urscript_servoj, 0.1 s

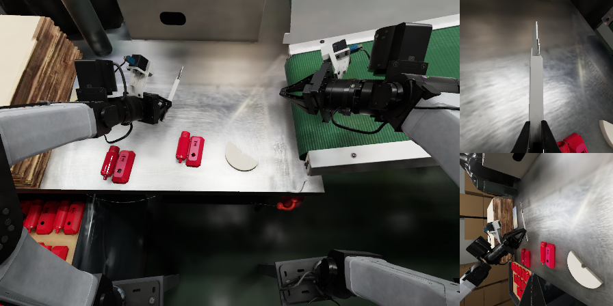R joints -9 79 59 -29 -49 33, 358 -160 215, 54 67 -50, -10 -54 -83, 0. L joints -3 107 59 3 34 4, 449 112 82, 55 -59 -60, -49 -80 34, 13. Camera 57 5 577, 43 -9 -90, -10 -99 5
servoj([-0.1634, 1.3819, 1.0254, -0.5146, -0.8489, 0.5679]) # right
rq_move(255) # right
servoj([-0.0490, 1.8699, 1.0224, 0.0464, 0.5906, 0.0785]) # left
rq_move(221) # left

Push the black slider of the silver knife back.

servoj([-0.1084, 1.4483, 0.8428, 0.0781, -0.9648, 0.9695]) # right
servoj([-0.0974, 1.8070, 0.8929, 0.4162, 0.6696, -0.4900]) # left
rq_move(255) # left
